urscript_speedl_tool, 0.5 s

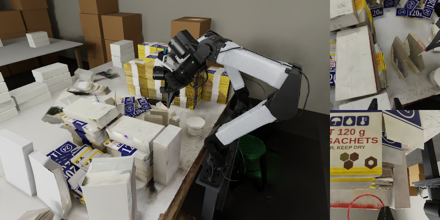R 19 518 914, -11 68 -73, 99 -1 -16, 2. L 13 333 712, -48 75 45, 69 0 73, 19. Camera 715, 0 51 86, 100 0 0

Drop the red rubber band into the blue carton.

speedl(in_tool([-0.002, 0.000, 0.001, 0.00, 0.00, 0.00]), a=5) # right
rq_move(252) # right
speedl(in_tool([0.000, 0.000, 0.000, 0.00, 0.00, 0.00]), a=5) # left
rq_move(201) # left
